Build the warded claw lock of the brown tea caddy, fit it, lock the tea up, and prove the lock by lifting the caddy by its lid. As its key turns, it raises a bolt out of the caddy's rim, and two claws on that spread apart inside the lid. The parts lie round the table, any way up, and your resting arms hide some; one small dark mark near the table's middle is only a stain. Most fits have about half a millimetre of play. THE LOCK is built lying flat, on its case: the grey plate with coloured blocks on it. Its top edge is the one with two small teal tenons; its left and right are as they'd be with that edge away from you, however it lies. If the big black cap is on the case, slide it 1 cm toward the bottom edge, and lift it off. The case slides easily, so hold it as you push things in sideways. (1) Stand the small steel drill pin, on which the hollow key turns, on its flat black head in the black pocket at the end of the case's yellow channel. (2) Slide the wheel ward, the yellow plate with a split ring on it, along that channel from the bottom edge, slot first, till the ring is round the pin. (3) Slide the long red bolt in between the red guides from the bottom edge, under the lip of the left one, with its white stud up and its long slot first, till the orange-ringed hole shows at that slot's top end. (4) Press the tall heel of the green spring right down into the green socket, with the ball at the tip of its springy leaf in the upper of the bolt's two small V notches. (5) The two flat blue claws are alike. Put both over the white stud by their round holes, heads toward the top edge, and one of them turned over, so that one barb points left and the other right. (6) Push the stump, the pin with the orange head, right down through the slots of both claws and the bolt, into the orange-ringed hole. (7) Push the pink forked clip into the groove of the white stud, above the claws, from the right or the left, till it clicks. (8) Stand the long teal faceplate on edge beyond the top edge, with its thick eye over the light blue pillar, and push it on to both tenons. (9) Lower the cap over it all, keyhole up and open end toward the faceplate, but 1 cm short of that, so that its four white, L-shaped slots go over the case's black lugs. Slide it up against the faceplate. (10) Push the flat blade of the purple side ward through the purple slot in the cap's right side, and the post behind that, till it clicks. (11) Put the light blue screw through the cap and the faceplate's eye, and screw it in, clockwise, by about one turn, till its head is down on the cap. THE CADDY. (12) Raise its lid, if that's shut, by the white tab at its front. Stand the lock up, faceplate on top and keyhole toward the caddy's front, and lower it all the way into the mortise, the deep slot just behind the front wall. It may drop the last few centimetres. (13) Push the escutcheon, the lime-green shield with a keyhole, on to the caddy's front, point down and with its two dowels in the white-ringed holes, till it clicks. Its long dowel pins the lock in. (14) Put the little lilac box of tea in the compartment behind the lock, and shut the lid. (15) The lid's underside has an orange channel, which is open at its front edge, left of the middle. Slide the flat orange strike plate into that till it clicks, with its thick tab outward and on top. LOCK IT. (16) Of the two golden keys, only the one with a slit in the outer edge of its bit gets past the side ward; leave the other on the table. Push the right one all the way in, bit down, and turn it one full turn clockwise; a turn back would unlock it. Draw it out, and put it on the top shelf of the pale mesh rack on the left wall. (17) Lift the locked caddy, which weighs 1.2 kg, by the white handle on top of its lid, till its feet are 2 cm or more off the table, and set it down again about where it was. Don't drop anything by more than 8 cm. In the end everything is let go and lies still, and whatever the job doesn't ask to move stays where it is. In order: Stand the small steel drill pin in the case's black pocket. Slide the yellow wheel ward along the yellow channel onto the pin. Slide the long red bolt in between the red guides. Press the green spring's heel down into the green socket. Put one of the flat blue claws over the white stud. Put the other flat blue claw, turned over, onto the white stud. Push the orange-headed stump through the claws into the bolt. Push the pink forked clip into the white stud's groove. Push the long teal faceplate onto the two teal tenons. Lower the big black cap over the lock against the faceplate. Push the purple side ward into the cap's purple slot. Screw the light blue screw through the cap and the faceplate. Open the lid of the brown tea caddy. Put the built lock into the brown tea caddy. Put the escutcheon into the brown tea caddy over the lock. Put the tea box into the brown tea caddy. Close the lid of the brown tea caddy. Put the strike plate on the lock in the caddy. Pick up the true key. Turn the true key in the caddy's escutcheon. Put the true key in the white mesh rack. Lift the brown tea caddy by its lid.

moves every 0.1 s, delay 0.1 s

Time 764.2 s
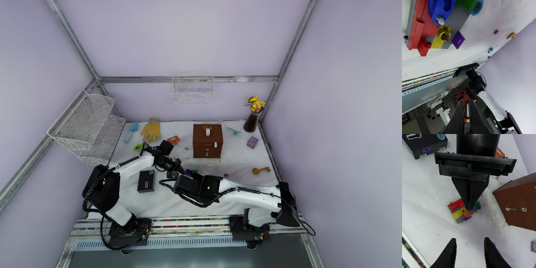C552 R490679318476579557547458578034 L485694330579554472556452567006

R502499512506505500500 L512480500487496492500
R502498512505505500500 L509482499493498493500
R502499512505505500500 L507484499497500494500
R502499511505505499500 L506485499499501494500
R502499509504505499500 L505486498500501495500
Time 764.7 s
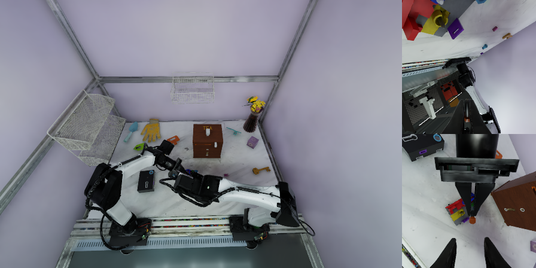C552 R490679320476578558548457577034 L487692330582548470551458575006

R502500506503503499500 L505486499500501495500
R501499504 L505488499501501495500
R500498502 L504489499502501496500
L503492499502501497500
L502494499
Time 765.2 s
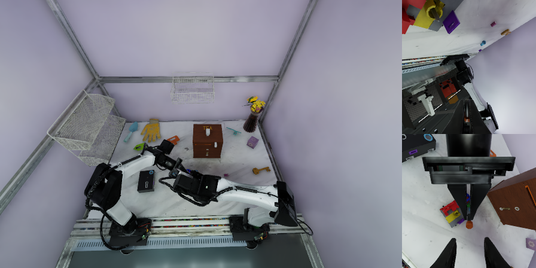C552 R491679322479576562550454573034 L488690330584545469550458576006

L501495499
L500496500
L500497500
hold
hold
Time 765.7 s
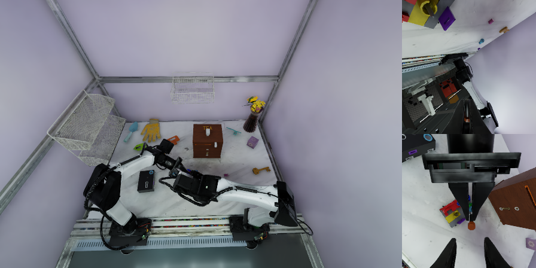C552 R491679322479576562550454573034 L488689330585544470549456575006

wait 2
R499503504
R498506509499500499500
R498507510
R496510508
R495509504499497499500
R495510503498497499500
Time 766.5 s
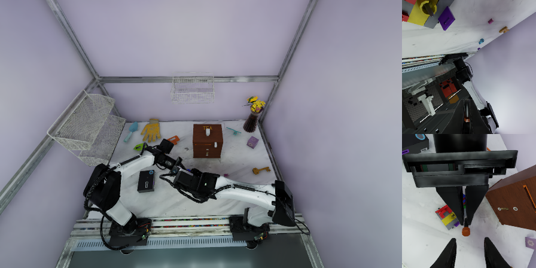C552 R491680325481575563552454572034 L488689330585544470549456575006

R496511503498497499500
R496512504498497499500
R496512503498497499500
R496510501498497499500
R496508499499497499500
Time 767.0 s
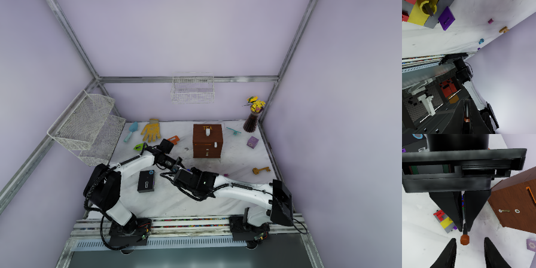C552 R490682327481576563552454572034 L488689330585544470549456575006

R497506498499497499494
R498506498499497499494
R498505498498497499488
R498505498498498499488
R498504498498498499488
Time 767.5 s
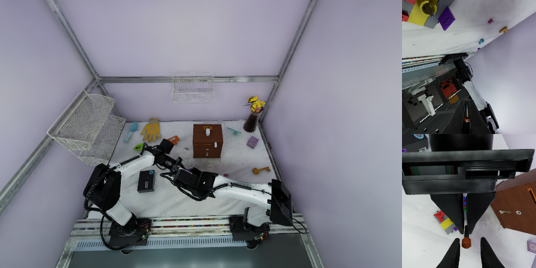C552 R489683327480576562551454573019 L488689330585544470549456575006

R499503499499499500489
R500501500500499500491
R501500501500500500493
R501500501500500500495
R501500500500500500495
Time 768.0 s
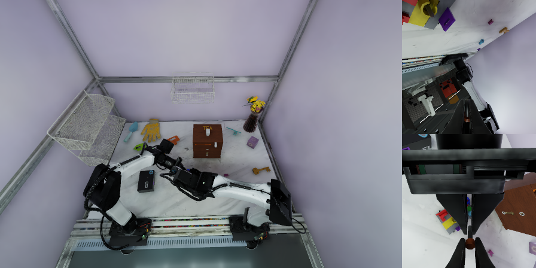C552 R489684327479577561550455574011 L488689330585544470549456575006

R501500500500500500504
hold
hold
hold
L500500499500501500514
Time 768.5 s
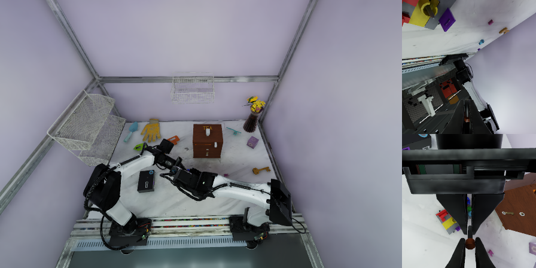C552 R489684327479577561549455574011 L488689330585544470549456575006

L500500499500501500511
L500500499500500500507
R499497499
R499497499
R499497499
R499497499
R499497499
R499497500
R500497500
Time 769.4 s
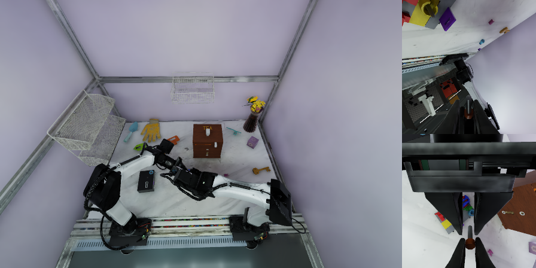C552 R489684327480577561549454574011 L488689330585544470550456575017

R500497500
R499497500
R499497500
R499497500
R499497501
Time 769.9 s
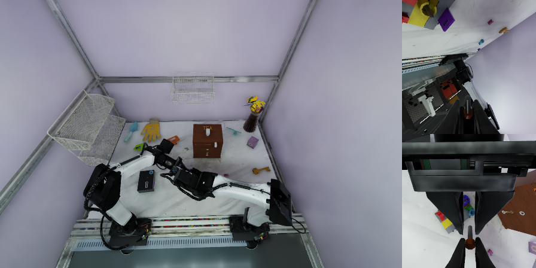C552 R490684327480577561549454574011 L488689330585544470549456575017

R499498501
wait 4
L496498501
L492496503
L476488508
L462479513500501500500
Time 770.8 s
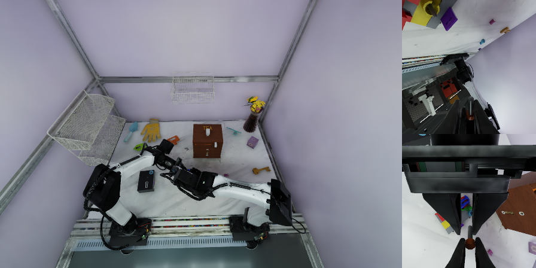C552 R489684327480577561549455574011 L487689330584544470550456575017

L446481511511505499500
L438490499520512499500
R500499500 L440504484527517500523
L444507479533521501523
R499503506495505500500 L452506477538523501512
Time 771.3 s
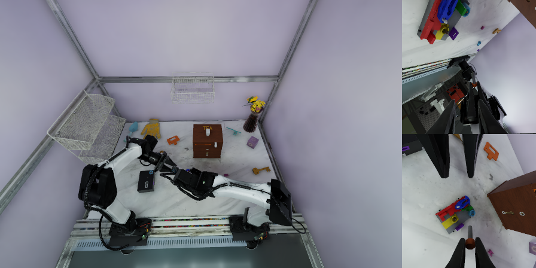C552 R489684327480577560549455574011 L467683335585548476551440562034

R498508513489510501500 L455508477539524502500
R495517522481517501500 L461510479539524503500
R496531526473522499500 L465511482539524503500
R497539524468525499500 L470511484539524504500
R498540519466526499500 L474511486539524504500
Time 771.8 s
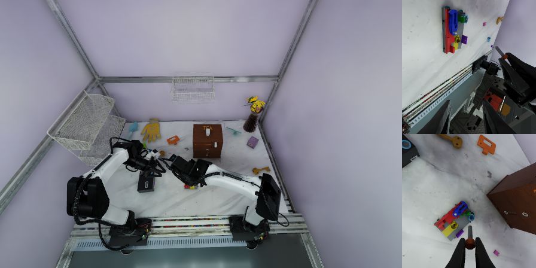C552 R486684337486584552564468570011 L453684329580558484560421512039

R499539514466527500500 L480510487539524504500
R499537512466528500500 L485510489539524505500
R501538510466529499500 L492511490540524505500
R502538509465530498500 L496510492540524506500
R505544500471523497500 L503510494541523506500
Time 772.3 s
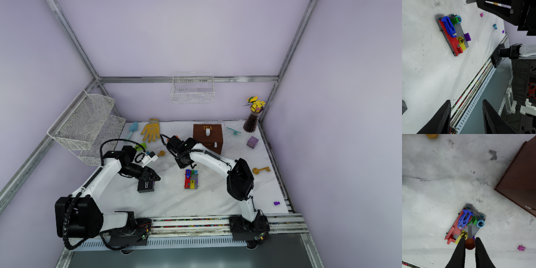C552 R482692351494597524587493550011 L448686322575566494559430460040

R507549492477516496500 L508510496541523507500
R509545483483509495500 L514510498540521507500
R506541483488504495500 L517508501540520508500
R504536487491502496500 L523507505538517508500
R503531490493502496500 L526506508537515508500
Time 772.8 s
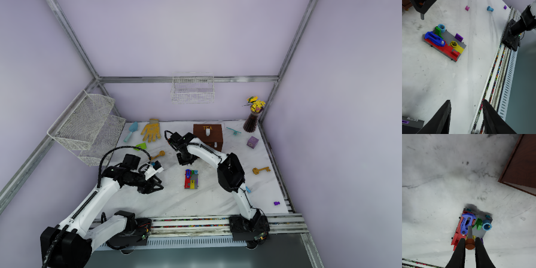C552 R483701353496600508594501535011 L455688314571570505543463417040

R502526492494501497500 L522504513530509507500
R503524492494501496500 L516502517523503505500
R504524491493501496500 L508500520515498503500
R505523491493501495500 L503500519510496502500
R505523491493501495500 L500500516506496502500
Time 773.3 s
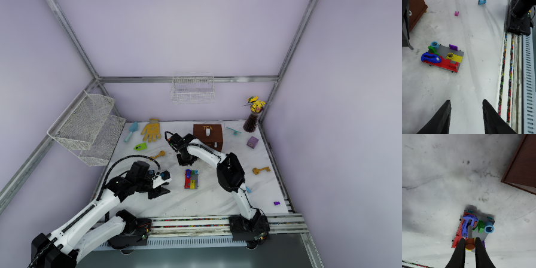C552 R482703353496600507594502534011 L463690313569571515530491405040

R505520491494500495500 L499500513505497502500
R505513493496500497500 L499500510504498502500
R503504496 L499500509503498502500
R500499498 L500500507502498501500
R499497500 L500500506
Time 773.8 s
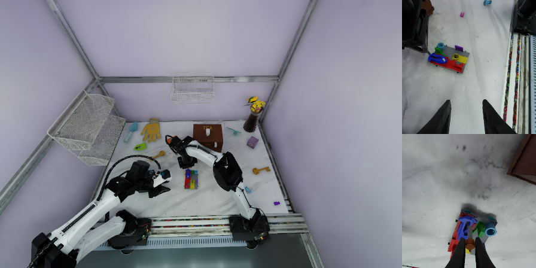C552 R484709351500600502594499533011 L463690315567572519532495405040

R499496500 L500499504
R499496501 L500499502
R499496501
R499496501
R499496501
R499497500
R499497500
R499497500
R499497500
R500497500
R500497500
R500497500
R500497500
R500497500
R500498500
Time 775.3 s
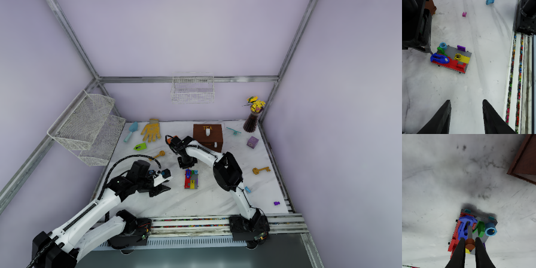C552 R483709351500600502594500533011 L463690316567572520533496406040

hold
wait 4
R499503499
R498505497500500499500
R498506497
R498507498
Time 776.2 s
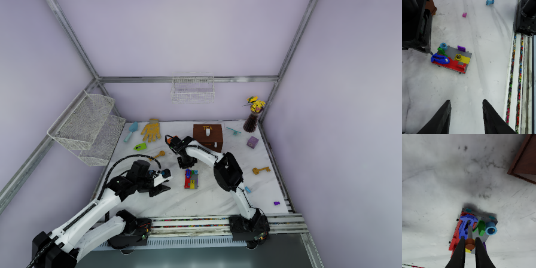C552 R483709350500600502594500534011 L463690316567572520533496406040

R499508500
R500507502
R501507501
R501506502
R501506501
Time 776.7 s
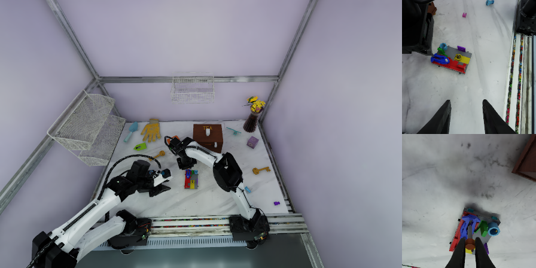C552 R483710350499600502594500534011 L463690316567572520533496406040

R501505502
R501505502
R501505501
R501504501
R502504501
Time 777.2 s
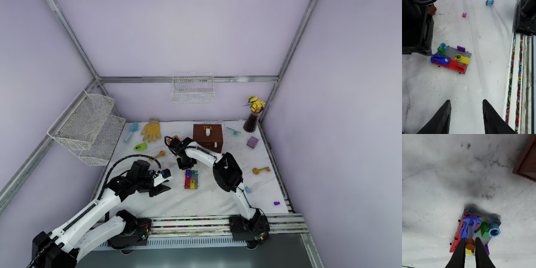C552 R482710350499600502594500534011 L463690316567572520532496406040

R501504501
R501504501
R501503501
R501503501
R501503501
R501503501
R501503500
R501503500
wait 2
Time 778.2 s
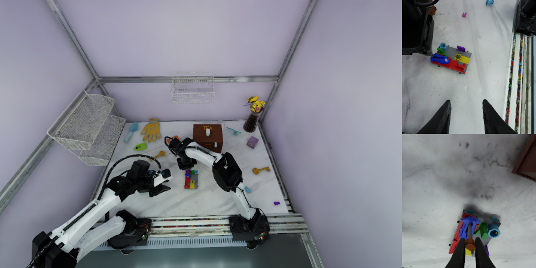C552 R483711350500600502594499534011 L463690316567572520532496406040

hold
R501501501
R502501502
R502501502
R501501502
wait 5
R501501501
hold
R501502501
R501502500
R501503500
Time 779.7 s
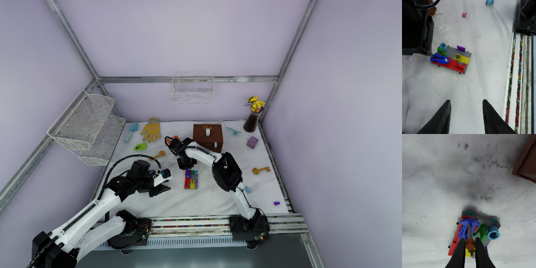C552 R483711350500600503594499534011 L463690316567572520532496406040

R501504499
R500506499
R500506499500500499500
R500507500
R501507500
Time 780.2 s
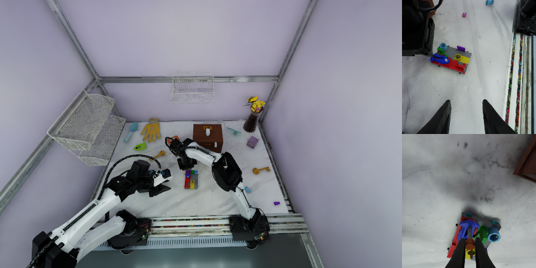C552 R483713350500600502594499534011 L463690316567572520532496406040

R501508500
R501507500
R500507500
R500507500
R500508500
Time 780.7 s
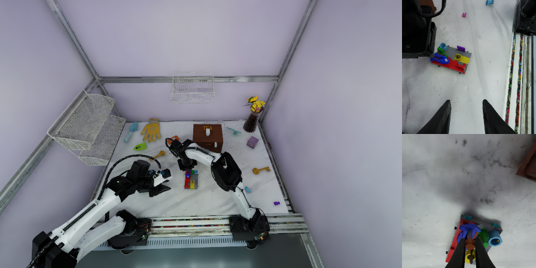C552 R483715350501600502594499534011 L463690316567572520532496406040

R500509501
R500509501
R500508501
R500508501
R500509501
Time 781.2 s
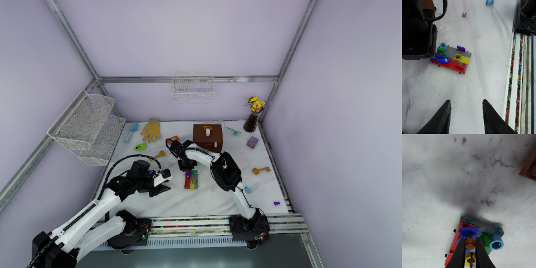C552 R483716350501600502594499534011 L463690316567572520532496406040

R502511500499500499500
R503513499
R504513498498500497500
R504511497498500497500
R504510498498500497500
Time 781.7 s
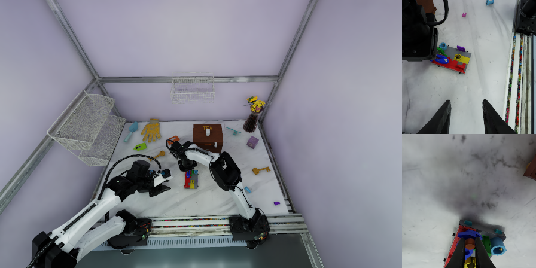C552 R483718350501600502594499534011 L463690316567572520532496406040

R504509498498500498500
R504509498498500498500
R504509498498500497500
R504509498498500497500
R504509498498500497500
R503509498
R503509498
R502505499499500499500
R500501499500499499500
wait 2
R500501499500500499514
R500501499500500499510
R500501499500500499506
hold
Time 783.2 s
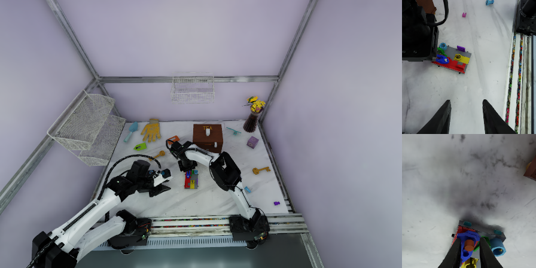C552 R483719351501600503594498534022 L463690316567572520532496406040

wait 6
R501498500
R501496500
R501487499
R500478499
R499459498500500502500
R500443497
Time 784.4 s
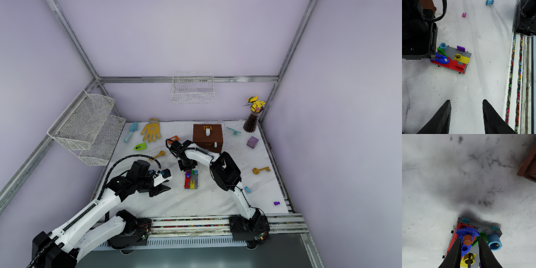C552 R484716351503600503594497534021 L463690316567572520532496406040

R505425493499500506500 L510502503501501500500
R510412488499500510500 L519505506501502499500
R521405481500499513500 L540511516503502497500
R530399478502499517500 L554514526505501495500
R543404477506498519500 L566516533507500493500
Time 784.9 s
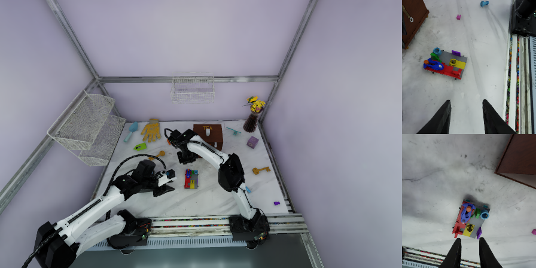C552 R487688350495600505594503533021 L473693317569571514526494404040

R550412476509496520500 L570515538508499491500
R561433475512495518500 L573507541510499488500
R567450476515494516500 L577500544512499486500
R571473480518493513500 L579499543511500485500
R570484487523492512500 L578501539510501485500
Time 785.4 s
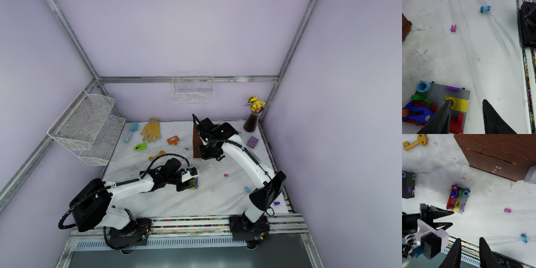C552 R517663342479596519594514532021 L500705327573568511520494402040

R568497492525491509500 L577504537508501486500
R565503496527490507500 L575506534507502486500
R563511499527489504500 L571506531506502487500
R561516501527487501500 L566507527505503488500
R553519503526485499500 L549504519503503490500
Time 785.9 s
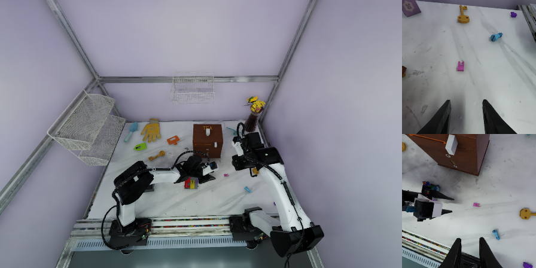C552 R550669336478590537595510530021 L526711339581558511516497401040

R547520505525484498500 L535502513502502492500
R529513508522483498500 L518500506501501495500
R515505509520483498500 L510500503501500496500
R499494511518483498500 L505502500
R493491510515487500500 L503503500
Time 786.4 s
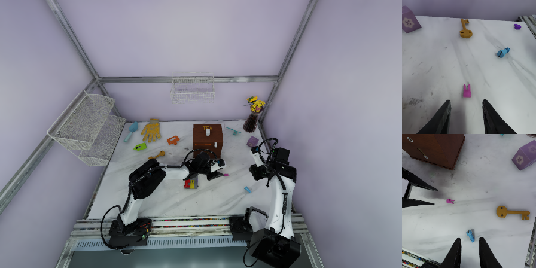C552 R570681335478585549593503536021 L537711343585552510513499401040

R491490509513490501500 L502505500
R491491507511493502500 L502505500
R492492506509495502500 L501506499
R492492506509496502500 L500505499
R493492505508497502500 L500503499
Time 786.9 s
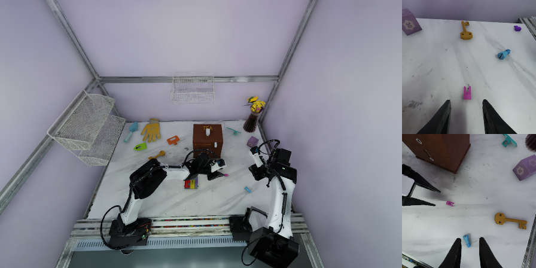C552 R570680336476582552591500542021 L537711344585551511513499401040

R494494504505497502500 L499503499
R497497502503498501500 L498503499
L498504499
L498504499
L498503499
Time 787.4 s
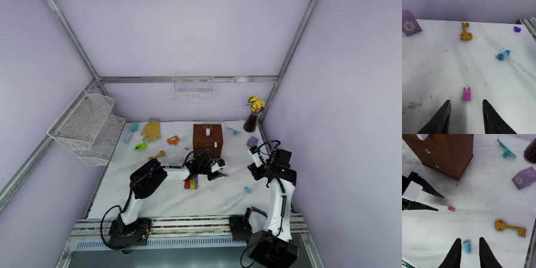C552 R568678337473578556589499545021 L538711343586550511513499401040

L499502500
hold
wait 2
L504510501
L507518502
L507517503
